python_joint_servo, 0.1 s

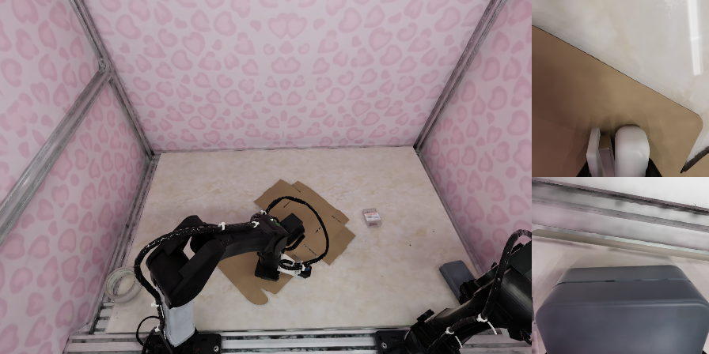R joints -62 89 45 -45 -1 108, 110 -508 17, 0 1 -100, -17 99 1, 69. L joints -50 104 63 -48 0 56, 201 70 20, -1 1 -100, -96 27 1, 32. Camera -131 72 866, 64 1 -76, -1 -100 -2
right.servo_j([-1.089, 1.559, 0.777, -0.792, -0.016, 1.887])
right.gripper.move(0.069)
left.servo_j([-0.865, 1.823, 1.092, -0.838, -0.005, 0.986])
left.gripper.move(0.032)

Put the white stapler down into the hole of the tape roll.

right.servo_j([-1.057, 1.498, 0.858, -0.939, -0.015, 1.881])
right.gripper.move(0.028)
left.servo_j([-0.835, 1.760, 1.159, -0.972, -0.005, 0.994])
left.gripper.move(0.000)
